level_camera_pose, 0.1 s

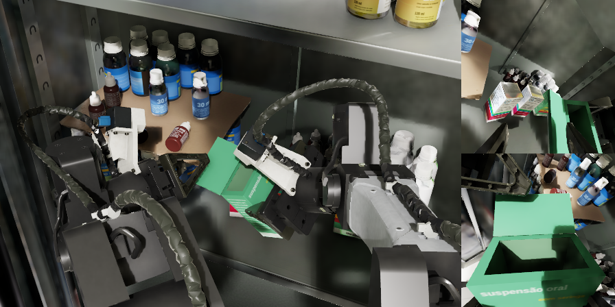R 51 534 601, -57 54 62, 49 -39 78, 78. L -58 517 634, 72 7 69, 57 -62 -54, 61. Camera 709, 0 62 79, 100 0 0
R513634400443554562549461578078 L485629409572507569557438446061

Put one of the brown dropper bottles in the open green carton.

R513634400443554562549461578071 L477626413559513580570442458048
